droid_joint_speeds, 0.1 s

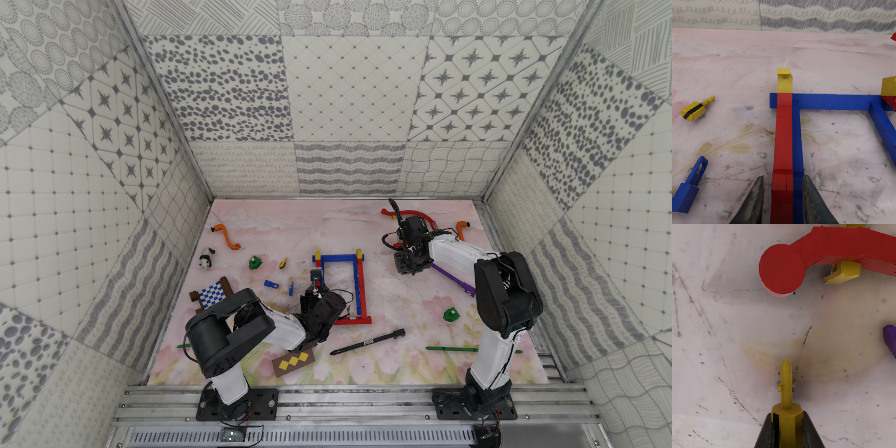R joints 18 109 73 -38 2 8, 387 -182 33, 26 6 -96, 18 -98 -1, 18. L joints -53 99 29 31 -50 -31, 308 108 55, 91 5 -42, 5 -100 0, 28. Camera -118 57 881, 64 -1 -77, 0 -100 0

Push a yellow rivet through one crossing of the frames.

[0.00, 0.00, -0.02, 0.03, 0.00, 0.00, 1.00, 0.00, 0.00, 0.00, 0.00, 0.00, 0.00, 0.70]
